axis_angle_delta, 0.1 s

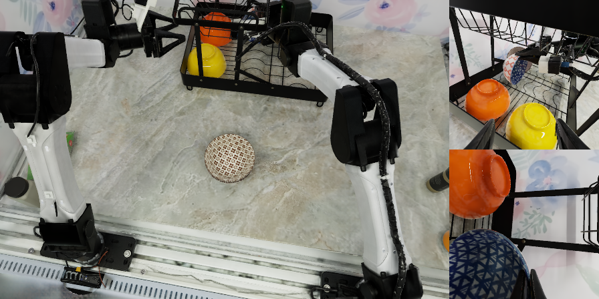R 653 15 131, 81 52 -27, 27 9 96, 6. L 533 213 145, 45 -88 -13, -87 -47 16, 63. Camera -39 -8 718, 42 7 -91, 16 -99 0

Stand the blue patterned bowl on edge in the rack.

right position: -0.2 0.0 -1.3; rotation: 0.02 0.98 0.20 2.5; gripper: 0.0
left position: 0.0 0.0 0.0; rotation: -0.38 0.01 -0.92 0.1; gripper: 6.4
